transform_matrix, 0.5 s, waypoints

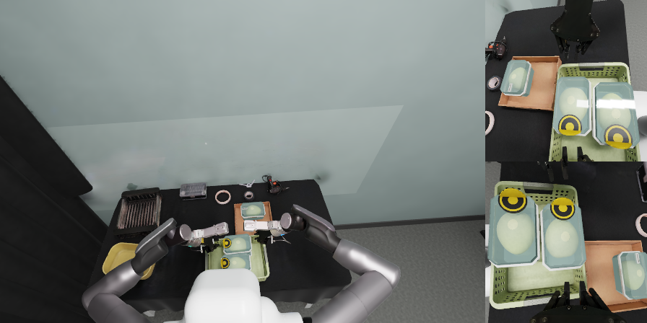R 409 -96 203, 19 54 -82, 98 -5 19, 13. L 399 86 204, 26 -52 -82, -97 -17 -20, 12. Camera -86 -53 1283, 67 0 -75, -4 -100 -3
right matrix: -0.061 0.980 0.189 0.409 0.839 -0.052 0.542 -0.096 0.541 0.191 -0.819 0.203; gripper: 0.013
left matrix: 0.037 -0.966 0.256 0.399 -0.840 -0.169 -0.515 0.086 0.541 -0.196 -0.818 0.204; gripper: 0.012

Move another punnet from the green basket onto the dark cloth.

right matrix: -0.056 0.980 0.190 0.410 0.842 -0.056 0.537 -0.098 0.537 0.190 -0.822 0.189
left matrix: 0.043 -0.965 0.259 0.401 -0.845 -0.174 -0.506 0.090 0.533 -0.197 -0.823 0.189; gripper: 0.013
